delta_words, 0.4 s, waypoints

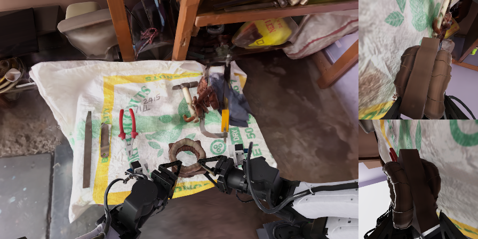R 78 619 184, -79 44 44, 32 89 -31, 58. L -8 616 174, 54 43 73, 17 -90 40, 56. Camera 679, 0 87 50, 100 0 0

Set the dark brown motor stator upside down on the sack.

R left 1 down 2 away 13 tipaway 6 cw 1 close 41 L left 2 down 9 away 10 tipaway 5 ccw 1 tipleft 3 close 40
